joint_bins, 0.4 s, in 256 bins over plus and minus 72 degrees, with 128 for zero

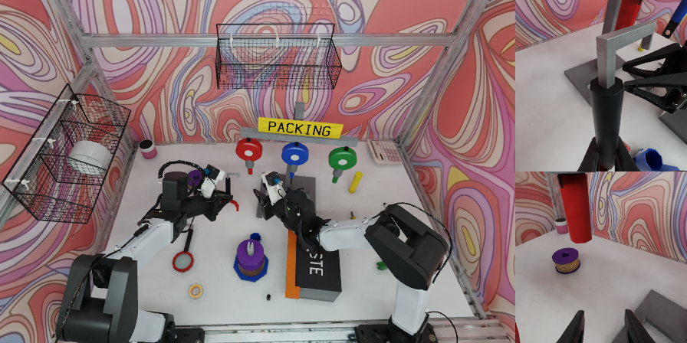R joints 44 110 52 47 9 2, 393 45 154, 80 57 -20, 58 -82 0, 35. L joints -8 82 42 5 40 11, 359 145 165, 54 -72 -44, -72 -66 20, 13. Camera -114 67 872, 63 -1 -78, -2 -100 0

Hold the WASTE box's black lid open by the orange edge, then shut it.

121 109 113 107 108 109 136 114 121 156 69 112 109 0
